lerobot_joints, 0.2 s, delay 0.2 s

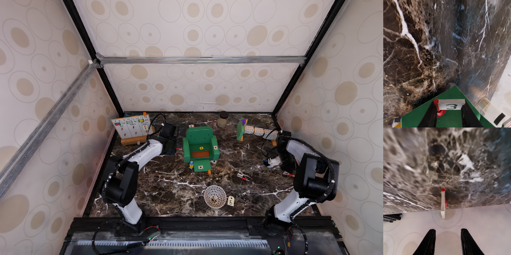R joints -17 99 63 -52 33 -93, 264 -478 64, -13 -51 -85, 97 -25 1, 31. L joints -22 98 65 -28 -3 -105, 390 162 94, 49 -13 -86, 86 -6 50, 31. Camera -123 63 884, 64 -1 -77, -1 -100 1
{"right_j1.pos": -17.2, "right_j2.pos": 99.3, "right_j3.pos": 63.4, "right_j4.pos": -52.0, "right_j5.pos": 32.8, "right_j6.pos": -92.5, "right_grip.pos": 32, "left_j1.pos": -22.0, "left_j2.pos": 97.5, "left_j3.pos": 65.3, "left_j4.pos": -27.5, "left_j5.pos": -3.1, "left_j6.pos": -104.9, "left_grip.pos": 33}

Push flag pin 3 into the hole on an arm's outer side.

{"right_j1.pos": -17.2, "right_j2.pos": 99.3, "right_j3.pos": 63.4, "right_j4.pos": -52.0, "right_j5.pos": 32.8, "right_j6.pos": -92.5, "right_grip.pos": 33, "left_j1.pos": -22.4, "left_j2.pos": 98.8, "left_j3.pos": 65.6, "left_j4.pos": -26.8, "left_j5.pos": -3.2, "left_j6.pos": -105.2, "left_grip.pos": 0}
